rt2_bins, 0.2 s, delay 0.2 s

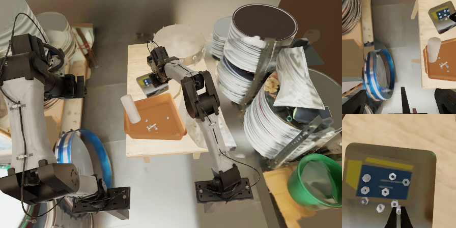R 541 0 35, 44 24 -87, 48 -88 0, 7. L 277 274 306, 47 -1 -88, 0 -100 2, 92. Camera -174 -29 833, 54 -3 -84, -7 -100 -1

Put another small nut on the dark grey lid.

0 128 128 128 128 129 128 190 128 128 128 128 128 128 0
